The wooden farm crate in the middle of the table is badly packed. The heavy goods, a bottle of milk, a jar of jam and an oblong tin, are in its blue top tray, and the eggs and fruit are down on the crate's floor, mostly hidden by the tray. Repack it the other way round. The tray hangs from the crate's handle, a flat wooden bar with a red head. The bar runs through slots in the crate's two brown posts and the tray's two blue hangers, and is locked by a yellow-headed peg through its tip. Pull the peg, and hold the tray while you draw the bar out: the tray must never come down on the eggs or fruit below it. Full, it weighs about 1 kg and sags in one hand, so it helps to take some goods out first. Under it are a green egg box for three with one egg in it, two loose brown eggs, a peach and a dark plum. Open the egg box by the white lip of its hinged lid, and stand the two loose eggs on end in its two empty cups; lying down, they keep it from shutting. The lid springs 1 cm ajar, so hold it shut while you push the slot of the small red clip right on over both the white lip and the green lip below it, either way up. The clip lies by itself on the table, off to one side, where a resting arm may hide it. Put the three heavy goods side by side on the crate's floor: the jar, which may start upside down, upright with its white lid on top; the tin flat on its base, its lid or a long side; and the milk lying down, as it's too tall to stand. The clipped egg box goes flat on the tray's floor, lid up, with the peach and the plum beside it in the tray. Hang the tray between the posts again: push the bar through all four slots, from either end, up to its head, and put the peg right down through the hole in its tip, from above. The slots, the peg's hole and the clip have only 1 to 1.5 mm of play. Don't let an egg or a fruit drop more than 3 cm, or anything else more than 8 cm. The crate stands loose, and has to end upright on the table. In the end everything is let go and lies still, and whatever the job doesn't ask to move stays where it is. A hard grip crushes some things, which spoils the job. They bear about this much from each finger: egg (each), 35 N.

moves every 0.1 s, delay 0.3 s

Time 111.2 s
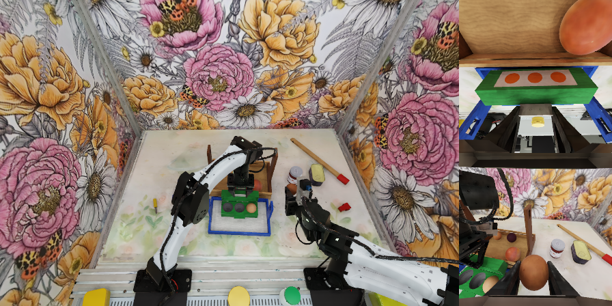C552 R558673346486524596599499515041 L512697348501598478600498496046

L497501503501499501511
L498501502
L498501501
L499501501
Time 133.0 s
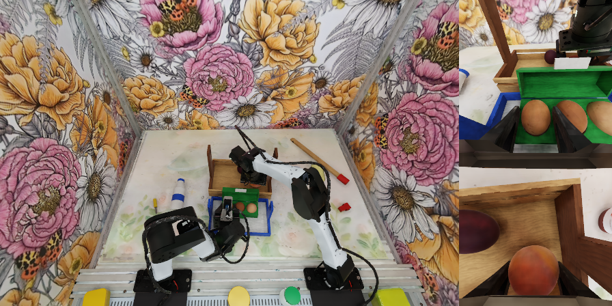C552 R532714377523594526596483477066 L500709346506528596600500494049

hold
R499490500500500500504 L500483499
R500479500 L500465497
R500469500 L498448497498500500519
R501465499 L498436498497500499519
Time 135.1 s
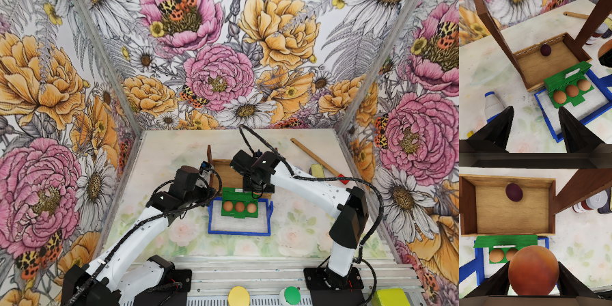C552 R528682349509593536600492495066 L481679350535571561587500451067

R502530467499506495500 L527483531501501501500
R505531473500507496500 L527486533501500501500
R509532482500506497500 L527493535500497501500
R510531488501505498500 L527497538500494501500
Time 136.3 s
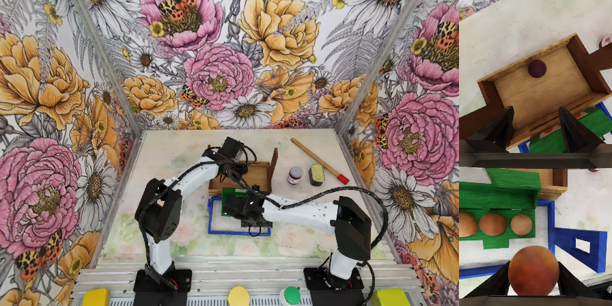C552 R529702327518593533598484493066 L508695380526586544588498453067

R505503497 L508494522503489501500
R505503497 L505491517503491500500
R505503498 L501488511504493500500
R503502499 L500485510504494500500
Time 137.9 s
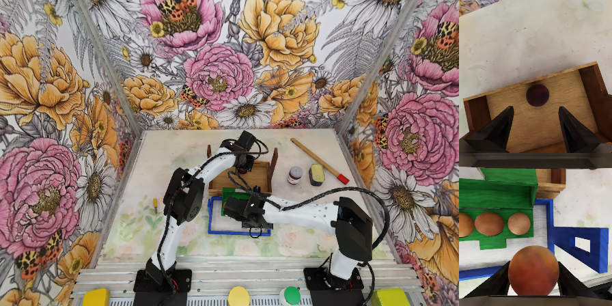C552 R529703326518592534598484492066 L515700393515587546595500468067

L501496501
L501496501
L501496501
L500497501
L500497501
L500497500
L500498500
L500498500
L500498500
L501498499
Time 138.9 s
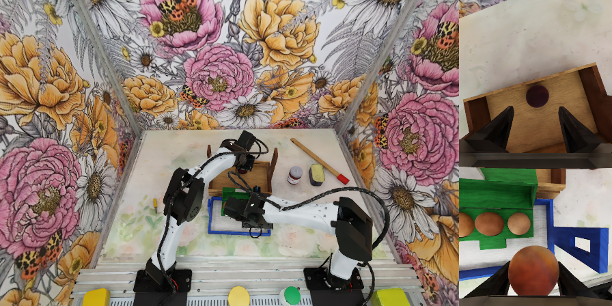C552 R529703326518592534598484492066 L515700393516587547595500468067

L501498499
L500498499
L500498499
L500498500
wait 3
R500507500 L501510500
R500514500 L501520501
R500519500499501500500 L502528501
R498519501 L500535500
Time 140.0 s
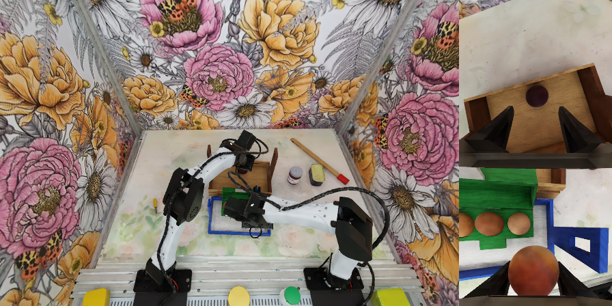C552 R529703326518592534598484492066 L516700393516587547595499468067

R496518502 L500536501
R496520502 L500536503
R497520501 L500537503498499502500
R498520501 L499540502497499503500
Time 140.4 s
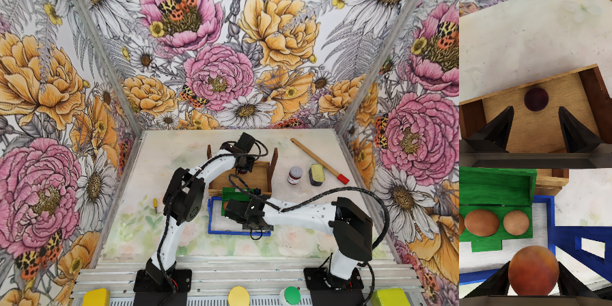C552 R530707326518592534598484492066 L516703394517586549595499468067

R499518500 L498543500496499504500
R499517500 L496543499495499505500
R500515500 L496540498495500505500
R500514500 L495536498495499504500
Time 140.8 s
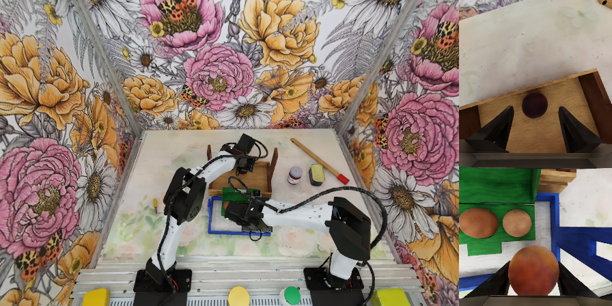C552 R529710326517592534599485491066 L517704395519584551595498468067

R500512500 L495533497495499504500
R500511500 L495532497495500504500
R501510500498501497500 L495533496495500504500
R501510500498501497500 L495533496495500504500
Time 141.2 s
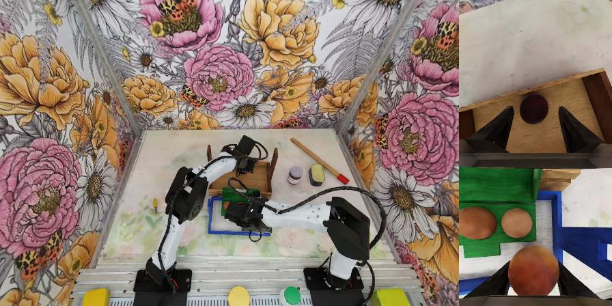C552 R529712326516592534599486491066 L518707396519584551595498468067

R501508500 L495533496495500505500
R499503500 L495530495495500504500
L496519496497500503500
R498499500 L497505499
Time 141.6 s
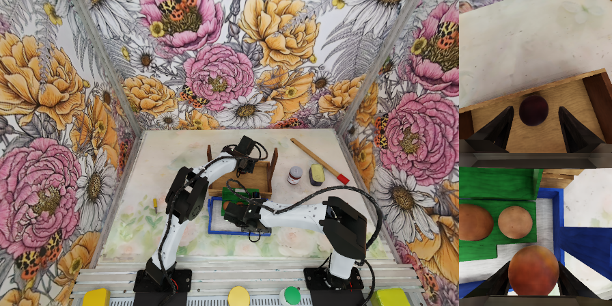C552 R530714326519592534598483492066 L518709396519584551595498468067

R498499501 L500496502
R498499501 L500495503
R497499500 L500496502
R497499500 L499496502
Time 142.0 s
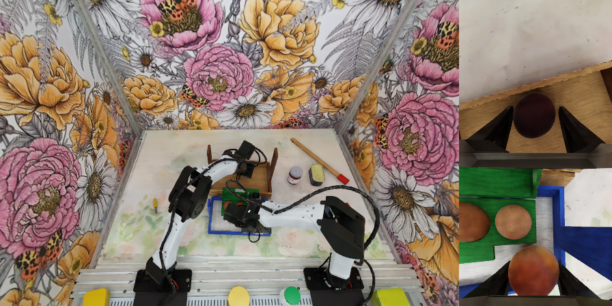C552 R530714326519592533598483491066 L517716394516587546595500468067

R497499500 L499496502
R498499501 L499496501
R498499500 L500496501
L500496501
L500497501
L500497501
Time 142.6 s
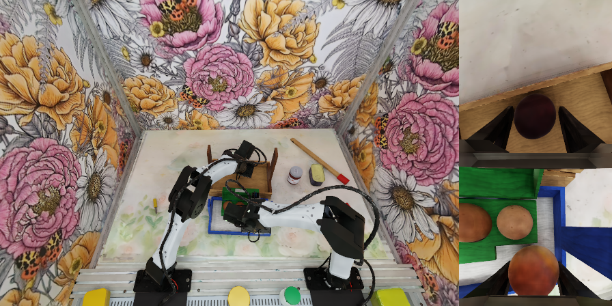C552 R529714326519592533598483491066 L517716395516587547595500468067

L500497501
R500500500500500500514 L500497501501499500495
R500500500500500500509 L500496501501499500495
L501497501500499500490
L501497500500500500490
L501497500500500500490
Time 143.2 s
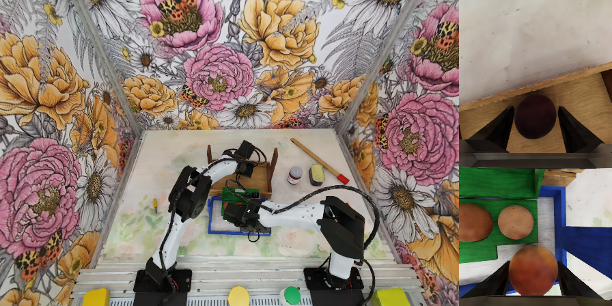C552 R529714326518593533598484491073 L516716395516587547595500468065

L501498499500500500490
L501498500500500500491
L501498500500500500495
L501498500500500500495
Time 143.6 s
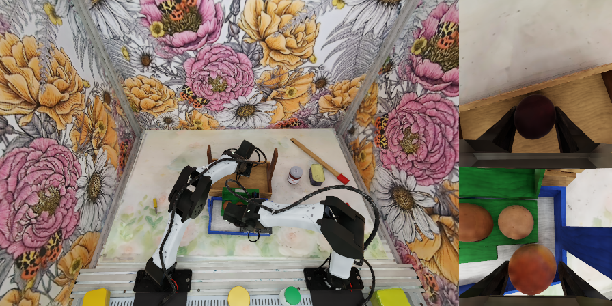C552 R529714326518593533598484491075 L516716395515587547595500468053

L501499499500500500495
L500500499500500500505
hold
hold
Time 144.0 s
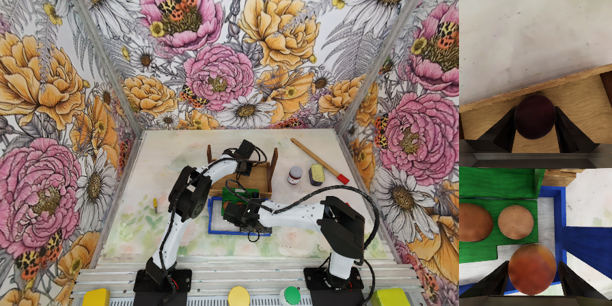C552 R529714326518593533598484491075 L516715395515587548595500468052

R498483498 L500491498
R496466495 L500482497
R499450495502502499495 L500474496
R505441492503503498495 L500465497
R520436493506509495490 L500460496
R533431497509514492490 L500460495
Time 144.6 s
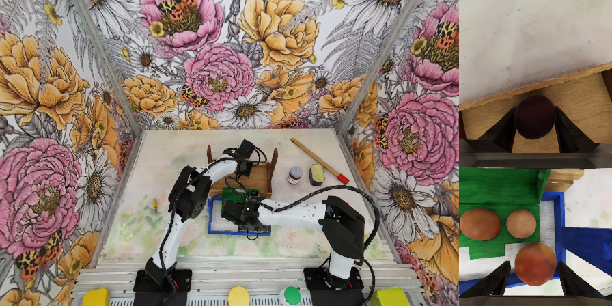C552 R527710327518593533598485490074 L516715395514587546595501468052

R553443505513519489490 L497459482500498500500
R569457510516521487490 L493458469500495501500
R585475515517523485490 L490459454499494501500
R593486520519525485490 L486463445499493501500
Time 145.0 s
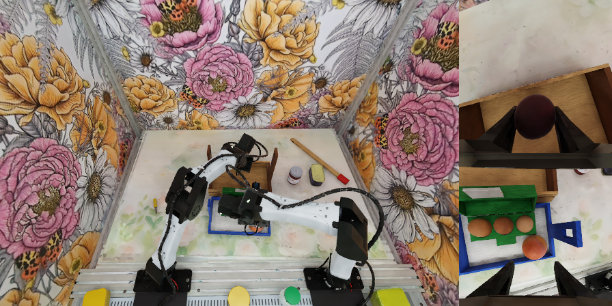C552 R527693326520591536597485481062 L516704394515586548595501469052

R594497521520525485490 L482474440498492502500
R589501520521523486491 L480482440497491503500
R584507518521522487495 L478489440497490504500
R580511518522521488500 L477493440497490504500
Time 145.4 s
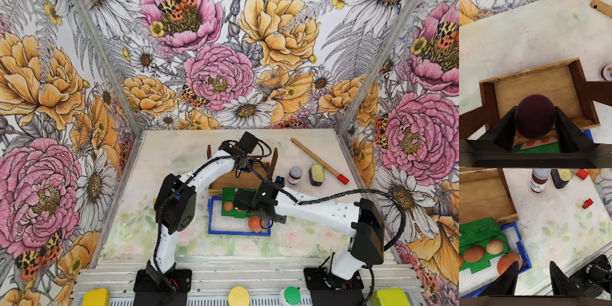C552 R549686330539583540588480456047 L514689382514585551596500473052

R577517517523520489500 L475501440497490504500
R575521517523519489500 L475508442497490504500
R573523517523518489500 L475522446497489505500
R571523518524518489500 L475532450498489505500
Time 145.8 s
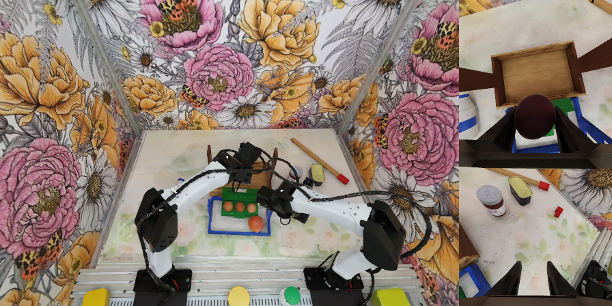C552 R575692335560571538570478432041 L510681363510586551598501479052

R565521518523516489500 L474542454498488506500
R559518518522514489500 L473546458500488506500
R548513518519510489500 L474543466502487506500
R541511515515508489500 L473540470503487506500
